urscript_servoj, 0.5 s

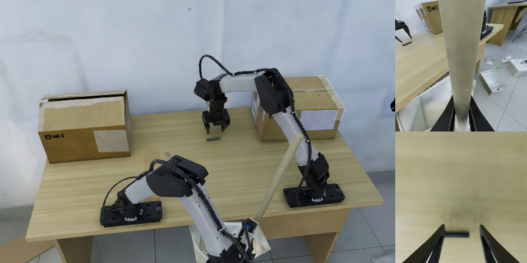R joints 38 134 108 -59 4 33, 378 -29 26, 12 0 -99, 9 -100 1, 60. L joints -138 130 77 -53 -67 -99, -155 -39 37, 69 -61 -38, -69 -71 -12, 21. Camera -740 186 974, 76 -10 -64, -13 -99 0
servoj([0.6677, 2.3336, 1.8831, -1.0287, 0.0732, 0.5768]) # right
rq_move(90) # right
servoj([-2.4083, 2.2629, 1.3503, -0.9174, -1.1633, -1.7212]) # left
rq_move(198) # left

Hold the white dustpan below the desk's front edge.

servoj([0.6663, 2.3360, 1.8949, -1.0388, 0.0775, 0.5750]) # right
rq_move(93) # right
servoj([-2.4074, 2.2661, 1.3550, -0.9181, -1.2426, -1.7300]) # left
rq_move(255) # left
